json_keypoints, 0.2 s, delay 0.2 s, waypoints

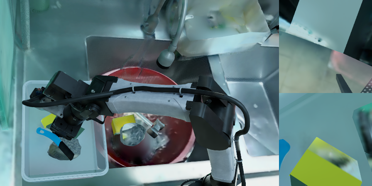R 340 16 344, 16 23 -96, 67 -74 -6, 53. L 270 478 621, 44 -2 -90, 1 -100 3, 92. Camera 75 193 1175, 28 -45 -85, -46 -84 29
{"right": {"points": [320.2, -11.0, 459.5, 315.4, 43.6, 346.7, 364.2, -10.7, 342.0]}, "left": {"points": [217.8, 480.1, 729.0, 270.7, 421.8, 622.6, 269.6, 533.5, 619.6]}}

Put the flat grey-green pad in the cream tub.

{"right": {"points": [320.4, -10.3, 460.2, 317.4, 42.4, 347.1, 362.9, -8.4, 342.9]}, "left": {"points": [217.8, 480.0, 729.2, 270.7, 421.7, 622.7, 269.7, 533.5, 619.8]}}
